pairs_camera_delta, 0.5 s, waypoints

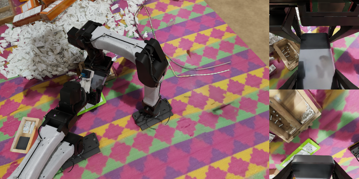R -153 -85 800, 0 43 90, 95 29 -14, 63. L -178 -18 774, 29 -50 82, 94 30 -15, 63. Camera 864, 1 -42 -91

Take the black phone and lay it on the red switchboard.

R: position x=-1 y=+1 z=+1 rotation rx=-0.1 ry=-0.5 rz=+0.1 grip=+25 | L: position x=-1 y=+0 z=-1 rotation rx=+0.0 ry=-0.2 rz=-0.5 grip=-13
